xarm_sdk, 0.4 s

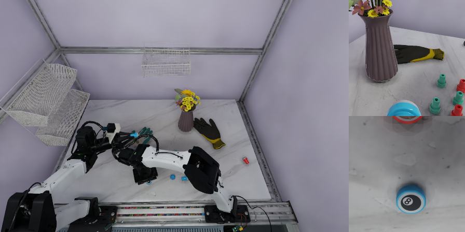R 135 69 63, -5 1 -100, 32 -95 -2, 39. L 281 142 222, 41 -91 -12, -91 -41 -2, 17. Camera -128 -52 866, 64 -1 -77, -1 -100 1
right.set_servo_cartesian([135.5, 69.0, 63.1, -178.6, 2.6, 19.0])
right.set_gripper_position(339)
left.set_servo_cartesian([281.1, 141.7, 221.6, -170.4, -82.8, -75.5])
left.set_gripper_position(145)

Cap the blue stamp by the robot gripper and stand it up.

right.set_servo_cartesian([143.4, 69.0, 61.9, -179.7, 0.4, 19.8])
right.set_gripper_position(340)
left.set_servo_cartesian([279.1, 141.9, 219.6, -178.2, -82.8, -67.8])
left.set_gripper_position(0)
